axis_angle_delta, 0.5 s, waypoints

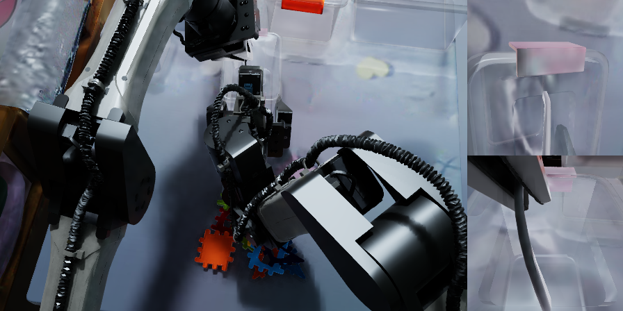R 479 19 40, 96 -4 -26, -4 -100 -1, 76. L 513 28 111, 16 -38 -91, 0 -92 38, 5. Camera 22 6 726, 46 5 -88, 3 -100 -4

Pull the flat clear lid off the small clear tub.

right position: -0.3 -0.2 -0.7; rotation: -0.71 0.70 0.03 1.9; gripper: 3.6
left position: 0.1 0.0 1.5; rotation: -0.50 -0.86 0.07 1.9; gripper: 0.0
